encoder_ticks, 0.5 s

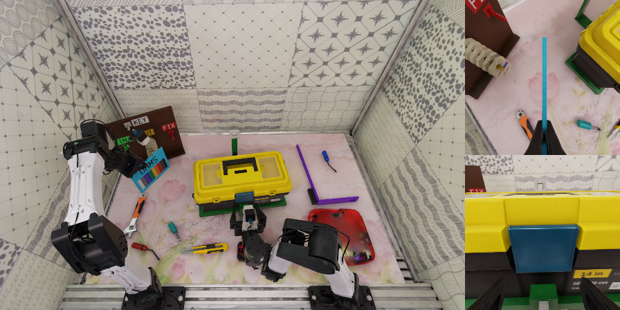R joints 70 119 34 86 63 1, 270 -2 107, 99 12 -1, 12 -99 -1, 79. L joints 20 95 99 -73 27 50, 368 356 248, 45 -34 -83, -58 -81 2, 4. Camera -107 29 895, 62 2 -78, 0 -100 -2
2844,3403,2431,3023,2762,2055,79,2274,3131,3173,1220,2358,2619,4

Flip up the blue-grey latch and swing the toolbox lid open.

2809,3413,2450,3003,2720,2055,78,2274,3131,3172,1220,2358,2619,0
